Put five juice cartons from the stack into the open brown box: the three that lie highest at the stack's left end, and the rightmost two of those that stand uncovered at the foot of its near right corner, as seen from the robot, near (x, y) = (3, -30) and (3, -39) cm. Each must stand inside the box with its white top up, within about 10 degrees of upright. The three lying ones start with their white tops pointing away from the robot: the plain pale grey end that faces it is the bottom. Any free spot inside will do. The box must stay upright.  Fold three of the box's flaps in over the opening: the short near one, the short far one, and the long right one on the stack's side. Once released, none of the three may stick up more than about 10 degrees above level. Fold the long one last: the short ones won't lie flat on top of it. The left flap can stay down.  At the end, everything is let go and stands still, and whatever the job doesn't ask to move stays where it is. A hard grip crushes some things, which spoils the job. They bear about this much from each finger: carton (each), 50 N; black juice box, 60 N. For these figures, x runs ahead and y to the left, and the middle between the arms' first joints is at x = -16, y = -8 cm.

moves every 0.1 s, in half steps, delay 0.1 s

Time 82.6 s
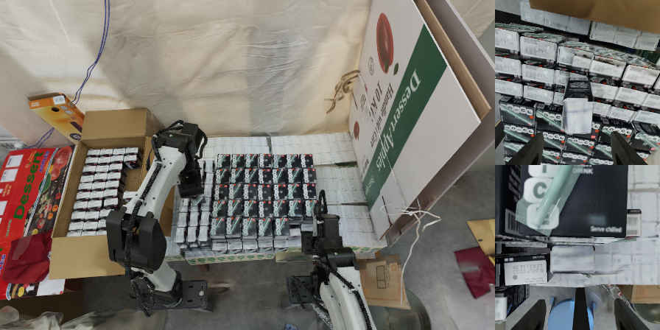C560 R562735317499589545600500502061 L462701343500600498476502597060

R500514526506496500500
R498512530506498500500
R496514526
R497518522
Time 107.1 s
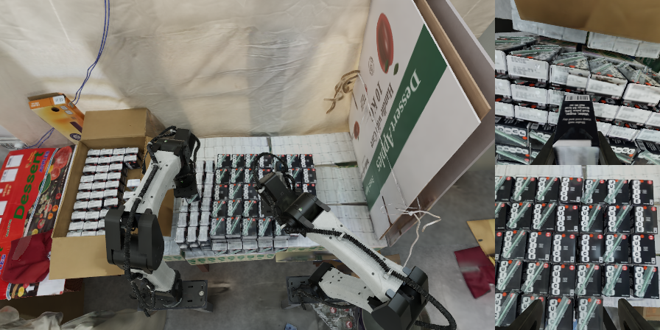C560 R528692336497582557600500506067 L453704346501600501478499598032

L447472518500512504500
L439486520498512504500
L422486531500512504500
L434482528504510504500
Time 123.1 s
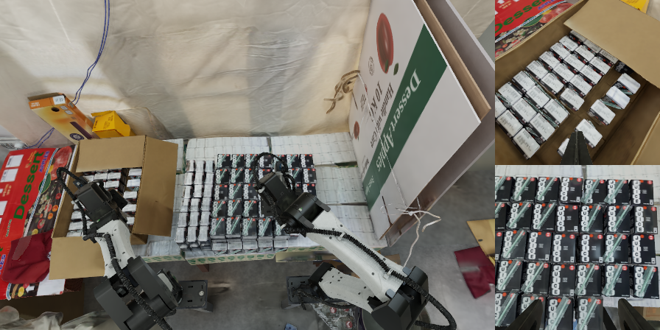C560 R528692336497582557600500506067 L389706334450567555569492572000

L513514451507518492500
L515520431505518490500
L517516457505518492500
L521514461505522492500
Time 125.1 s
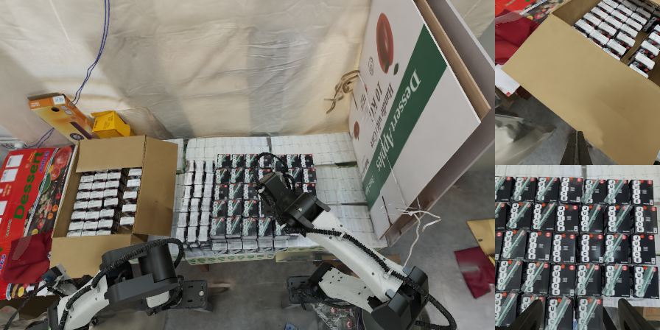C560 R528692336497582557600500506067 L387716276460565565576483563000

L497528484534512498500
L493538482538508497500
L491546491540502499500
L489540507540500501500
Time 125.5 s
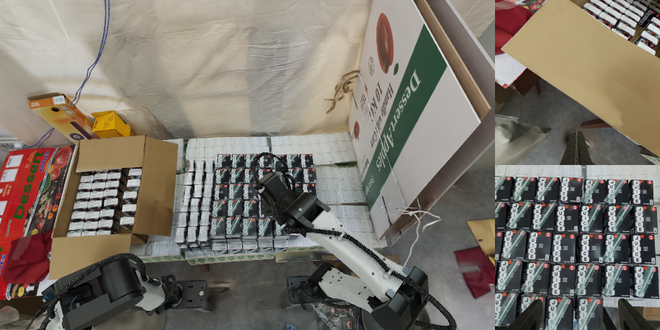C560 R528692336497582557600500506067 L387726271466559573578474557000

L489538513538498503500
L489524513532496502500
L491520511530494502500
L493516514530492502500
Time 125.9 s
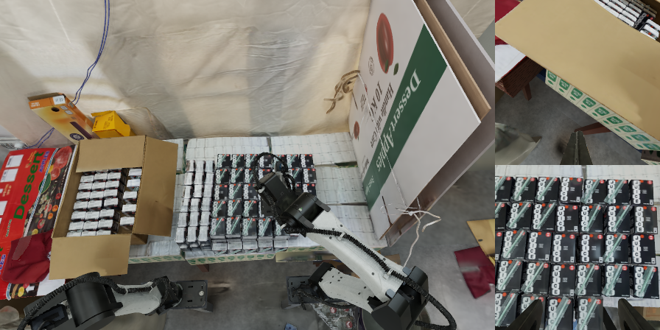C560 R528692336497582557600500506067 L386731272467554577578470555000

L497518514530492500500
L501516516528492498500
L503512516528492498500
L503510518528492496500
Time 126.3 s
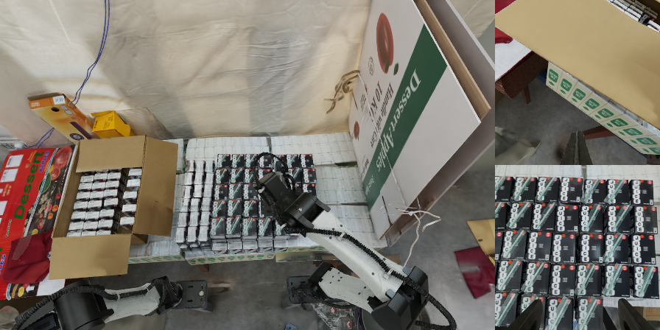C560 R528692336497582557600500506067 L386735272466551579578469554000

L505510516528492494500
L505510518528492494500
L505506516528492494500
L505500516526492496500
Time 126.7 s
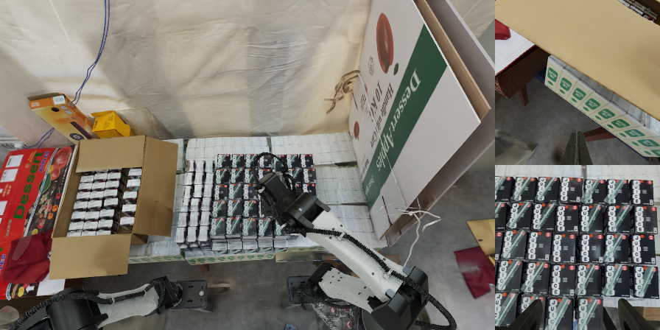C560 R528692336497582557600500506067 L386738272466549580578467554000

L503496516524492496500
L503494516524492496500
L505492516524492494500
L505492516524494494500
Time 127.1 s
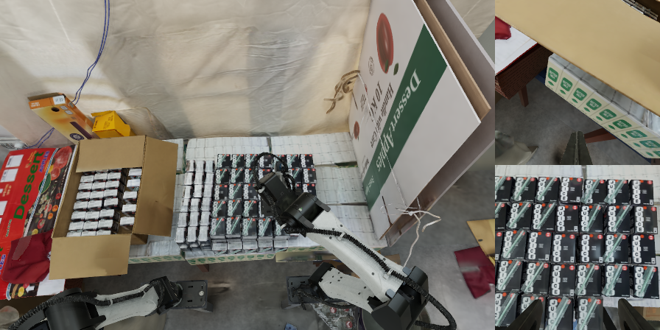C560 R528692336497582557600500506067 L386738272465547581578467554000

L505492514520494493500
L505490512516496495500
L503488508512496497500
L504492506508498497500
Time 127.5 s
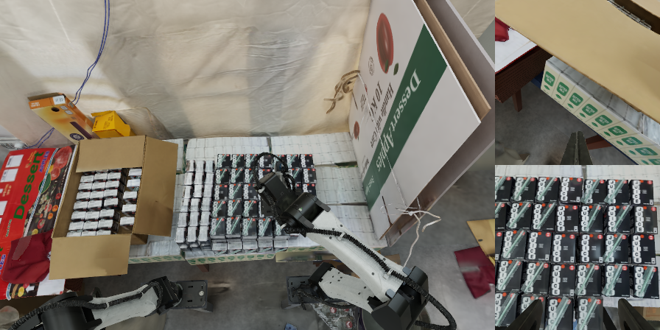C560 R528692336497582557600500506067 L386737273463542583576463553000

L504498504
L504500502
hold
hold
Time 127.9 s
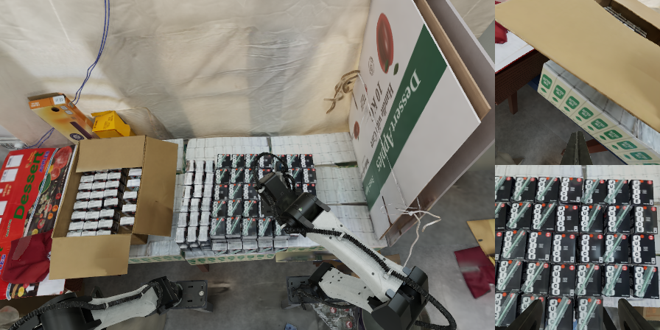C560 R528692336497582557600500506067 L387737274463541584575460552000

hold
hold
L481506517
L462508536
L466502560
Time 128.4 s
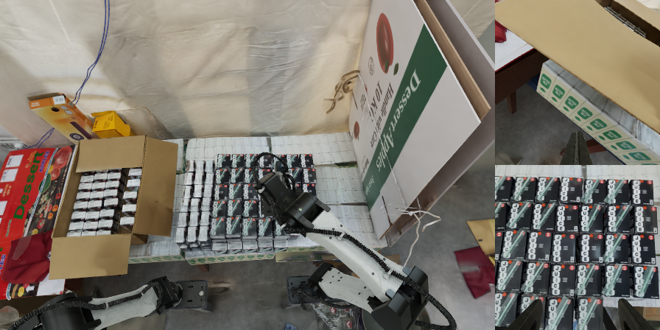C560 R528692336497582557600500506067 L386738276465541584575458551000

L473492570495498508500
L473482548493494512500
L482448529489498521500
L499420522488502525500
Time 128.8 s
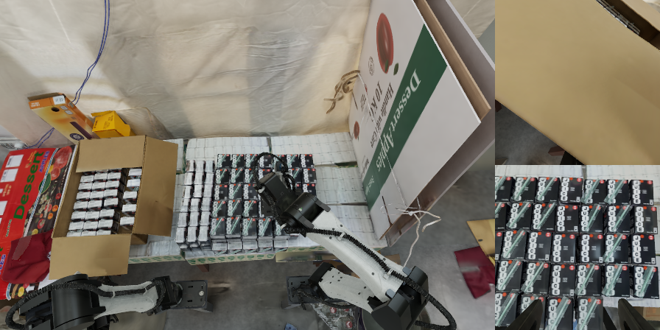C560 R528692336497582557600500506067 L388737286467545583574458552000

L504392528486512529500
L507380541488522525500
L503388544487526519500
L493392542481530521500
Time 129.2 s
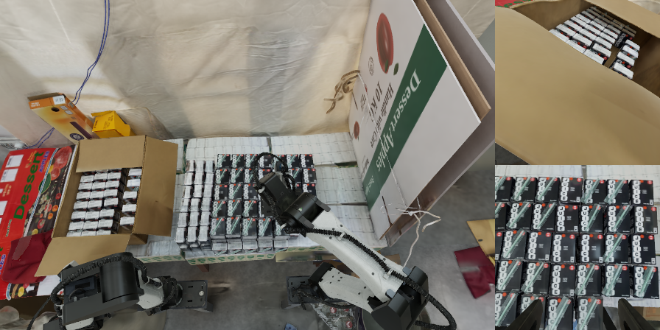C560 R528692336497582557600500506067 L389722291468545583583471548000

L485400551474532526500
L480408559470534528500
L479430569468530526500
L477446573470524524500
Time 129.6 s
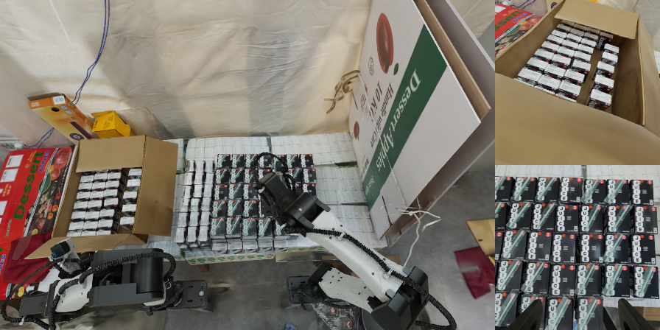C560 R528692336497582557600500506067 L388708302481552583594486530000

L476458565473516520500
L472472566475510518500
L463480572477506518500
L463486576479504519500
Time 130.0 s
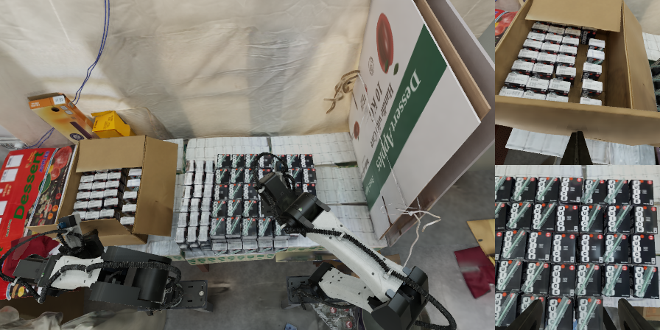C560 R528692336497582557600500506067 L391707314493562578598489518000

L459500577481500519500
L455512575483498519500
L453514569485496521500
L450522565489494521500
